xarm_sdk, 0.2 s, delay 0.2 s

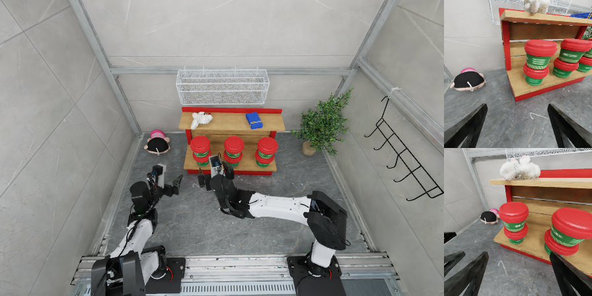R 330 98 221, 93 31 -22, 32 -95 -1, 94. L 330 277 174, 91 -37 -18, -37 -93 1, 94. Camera -118 64 879, 64 -1 -77, -1 -100 0
right.set_servo_cartesian([329.6, 97.7, 221.3, -178.5, -77.5, 17.0])
right.set_gripper_position(847)
left.set_servo_cartesian([329.9, 276.7, 173.6, 176.4, -79.9, -18.5])
left.set_gripper_position(846)

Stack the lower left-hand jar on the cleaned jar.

right.set_servo_cartesian([327.9, 93.9, 216.0, -183.5, -76.1, 21.8])
right.set_gripper_position(850)
left.set_servo_cartesian([329.9, 276.7, 173.5, 176.3, -79.9, -18.5])
left.set_gripper_position(850)
